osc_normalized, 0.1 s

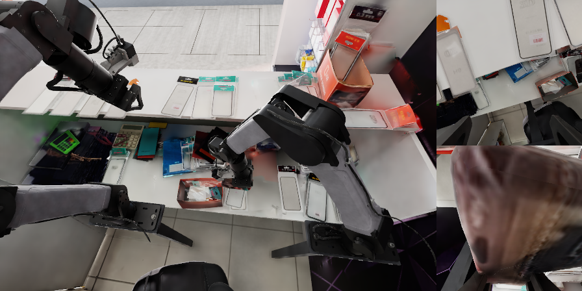R 184 -44 -213, -5 -24 -97, 100 -1 -5, 35. L 256 307 133, 37 -2 -93, -33 -94 -11, 89. Camera -83 -8 474, 52 11 -84, 12 -99 -6

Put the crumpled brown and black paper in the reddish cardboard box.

[0.004, 0.085, 0.013, 0.008, -0.005, 0.045, 0.35, 0.019, 0.033, 0.066, -0.016, -0.022, 0.052, -0.96]
